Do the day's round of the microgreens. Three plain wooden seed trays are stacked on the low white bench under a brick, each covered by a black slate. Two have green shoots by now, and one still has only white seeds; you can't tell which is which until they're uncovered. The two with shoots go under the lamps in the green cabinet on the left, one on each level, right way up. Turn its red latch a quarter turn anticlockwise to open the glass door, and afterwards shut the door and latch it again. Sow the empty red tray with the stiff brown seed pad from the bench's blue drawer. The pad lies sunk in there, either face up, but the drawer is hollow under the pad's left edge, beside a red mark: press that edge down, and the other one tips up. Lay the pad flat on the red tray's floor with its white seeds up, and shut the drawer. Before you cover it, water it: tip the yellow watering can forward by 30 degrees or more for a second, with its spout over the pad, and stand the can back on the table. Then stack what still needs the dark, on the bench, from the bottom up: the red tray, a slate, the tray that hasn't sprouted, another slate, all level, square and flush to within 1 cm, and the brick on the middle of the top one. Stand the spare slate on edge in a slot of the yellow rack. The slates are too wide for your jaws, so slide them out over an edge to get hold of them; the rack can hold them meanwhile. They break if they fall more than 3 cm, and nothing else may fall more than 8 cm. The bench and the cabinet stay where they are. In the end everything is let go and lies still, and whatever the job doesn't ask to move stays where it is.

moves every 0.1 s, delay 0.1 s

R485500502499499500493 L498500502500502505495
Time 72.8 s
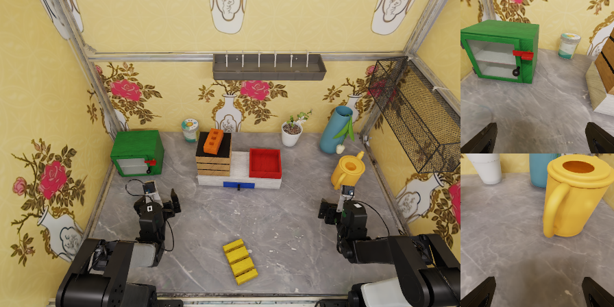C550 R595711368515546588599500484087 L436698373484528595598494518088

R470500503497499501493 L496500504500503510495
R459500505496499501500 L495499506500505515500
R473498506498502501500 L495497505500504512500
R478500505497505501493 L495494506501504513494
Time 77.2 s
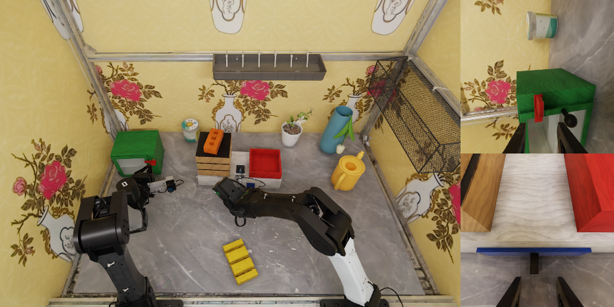C550 R508718385506567574600501492035 L423697398506520598500598480031

L500504503
L500504503
L500503503
L500502503
L501501502
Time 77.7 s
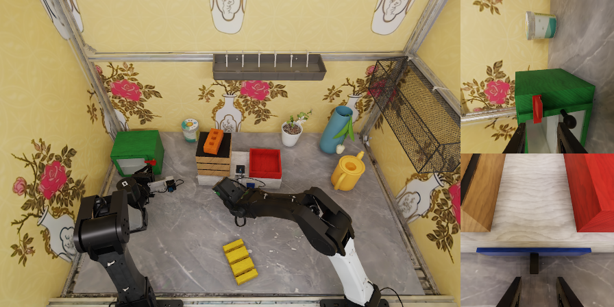C550 R508718385506567574600501492035 L423698399507520598499598480031

hold
L501502500
hold
hold
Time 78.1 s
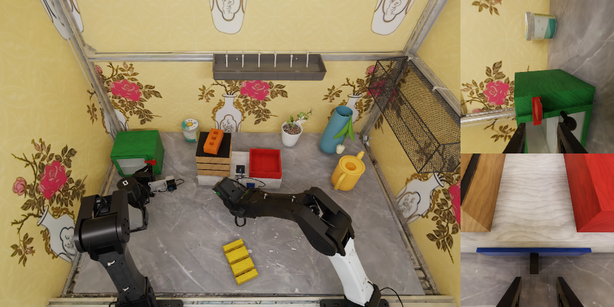C550 R508718385506567574600501492035 L424698399507521598499598479031

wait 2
R497502506 L499501507500500501500
R495505512500499502500 L499501514
R494509516 L499502521
R496515518 L499502522499499501500
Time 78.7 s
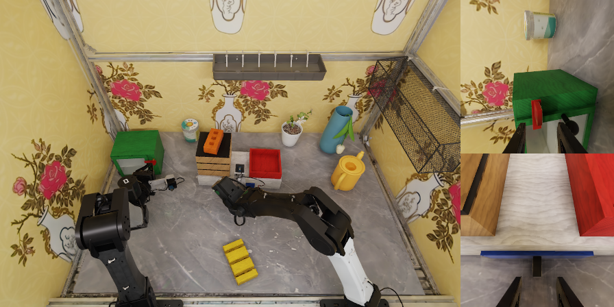C550 R507717387505566575600502492035 L423699403506521598499598479031

R498516512 L499503514
R498513505 L499503506
R496508501498499501485 L499503500499499500489
R495506500499499501485 L499502499499499500489
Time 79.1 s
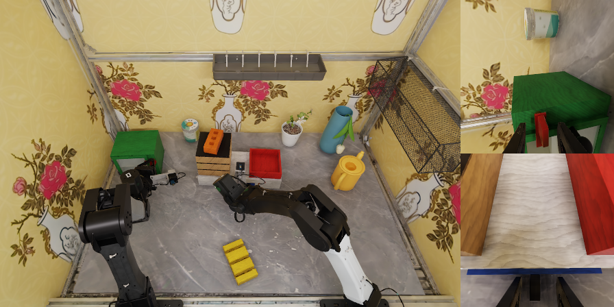C550 R508719391506566575600501491024 L423699406506521598498598479023

R495506499498499501493 L499502499500500500495
R496507499
R497507499
R498505499
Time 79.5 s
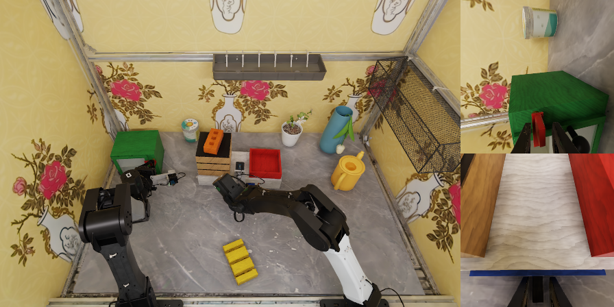C550 R507720391505566575600502492020 L423700406505522597498598478020

R499503499499499500488 L500499500500500500490
R500501499500500500488 L500498500500500500490
R500500500500500500494 L500499500500500500494
hold
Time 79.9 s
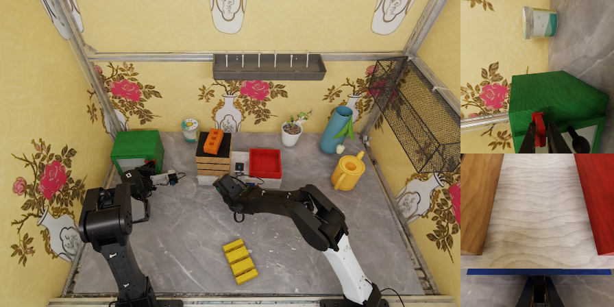C550 R507721391505567574600501492010 L423699406505522598498598479011

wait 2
R500496485 L500500499499496480500
R499492471500501501500 L500500499499492460500
R501492469 L500500499499491459500
R501492462499502501500 L500500499498489448500
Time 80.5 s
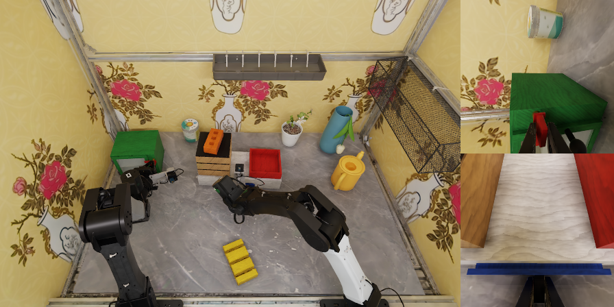C550 R507721387505567574600501492010 L423699407505521598521595478011

R501493460 L500500499498487439500
R502493456498502501500 L500500499497485429500
R502493453497502501500 L500500499497484423500
R502493454497502501500 L500500499497483422500
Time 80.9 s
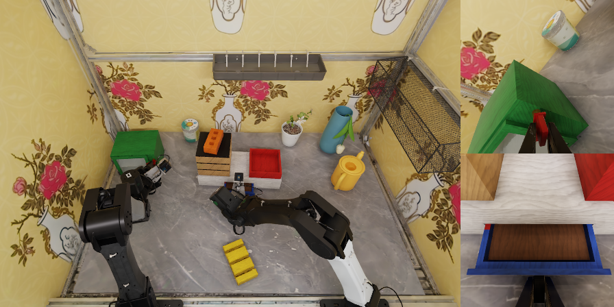C550 R506721375506568574600501492010 L423699406505521598579559483011

R503493457497502501500 L500499500498484426500
R503493465 L500499500498487441500
R503493470498501501500 L499499500499488448500
R503493473498500501500 L499499500499490455500
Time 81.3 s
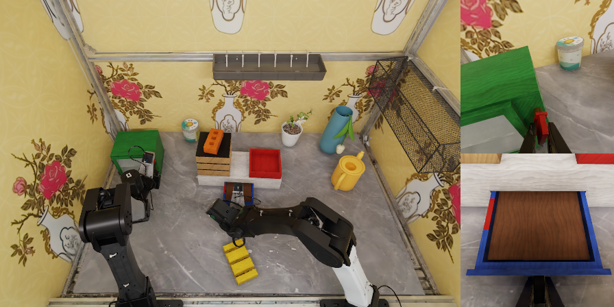C550 R506721366506569572600501491010 L424699406505522597600506494011

R503493474 L499499500499491460500
R503493476 L499499500499492466500
R502493479499499500500 L498499500499493471500
R503493483 L498499500500494479500
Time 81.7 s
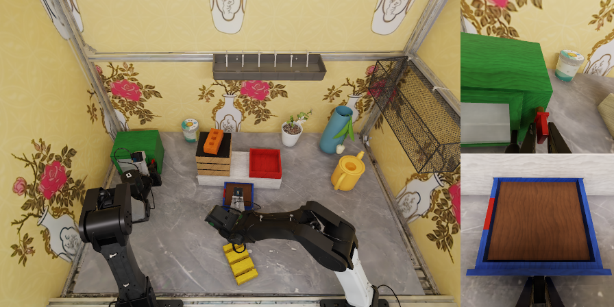C550 R505721362505569572600501492010 L424699406505522597597475500011

R502495488 L498499500500496486500
R501498491498499500500 L498499500500497491500
R500500494 L498499500500497493500
R499501494 L498499500500498494500
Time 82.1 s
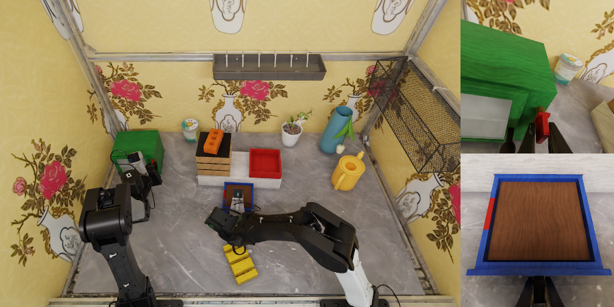C550 R505721362505569572600501492010 L424699406505522597595470502012

R499500494 L498499500500498495500
R499500494 L499499500500498496500
R499500494 L500499500501499497518
R499500494 L499499500501499498518
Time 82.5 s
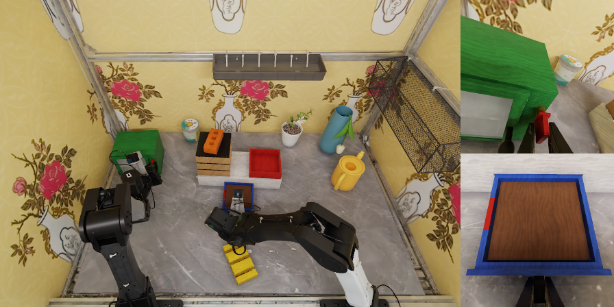C550 R505721362505569572600501492010 L424699406505522597594465503019

R499500494 L499499500501499501511
R499500494
R499500494 L500499500501500503500
R499500494 L500499500501501503500
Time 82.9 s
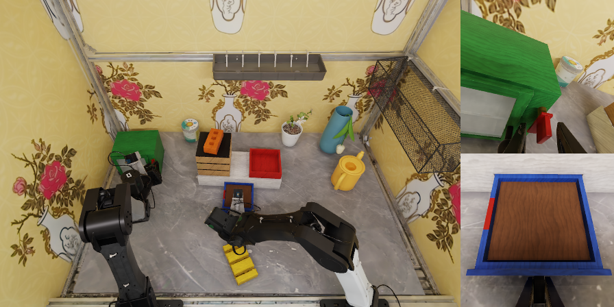C550 R505721361505569572600501492010 L423699407504522597593463504029

R499500495 L500499500501501503500
R500500496 L501499499
R500500498
hold
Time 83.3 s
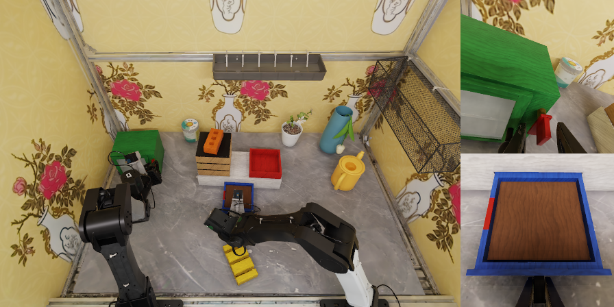C550 R505721361506569572600501491010 L423699407504521598593465504029

hold
hold
hold
hold
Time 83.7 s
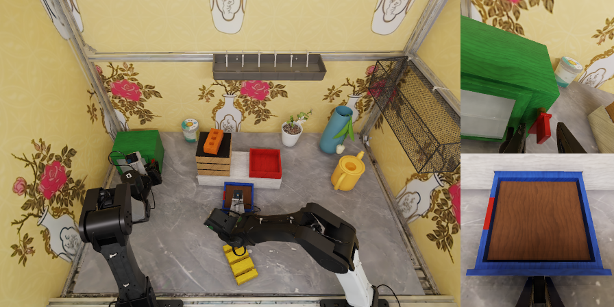C550 R505721360505570571600501492010 L423699406504521598594466504029

R500500500500500500521 L499498486
R501500500500500500521 L498495472499499499500
R501488495501500500512 L511492467496502501500
R505476492503502500500 L523482473496504504500
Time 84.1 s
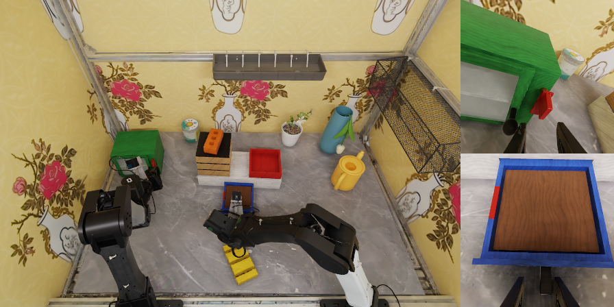C550 R503722358502573568600502495030 L425702399504526596594465505029

R506473492503503500500 L524483484496505505500
R508474496503503503500 L533496488491506505493
R512480501503504505500 L536508488486506506493
R515484504502504506500 L541512486483505507495
